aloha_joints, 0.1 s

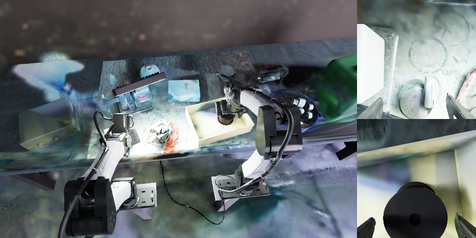R joints -2 90 56 -36 -1 -2, 338 -236 70, 34 1 -94, 2 -100 0, 92. L joints -3 61 27 -28 -11 -19, 245 249 58, 49 17 -86, 33 -94 0, 72. Camera -177 32 854, 54 -3 -84, -10 -100 -2
[-0.054, 1.057, 0.471, -0.483, -0.187, -0.337, 0.79, -0.028, 1.572, 0.973, -0.633, -0.010, -0.042, 1.00]

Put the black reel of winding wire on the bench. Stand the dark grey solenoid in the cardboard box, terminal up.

[-0.058, 1.121, 0.394, -0.359, -0.179, -0.325, 0.78, -0.019, 1.602, 0.923, -0.557, 0.002, -0.036, 1.00]
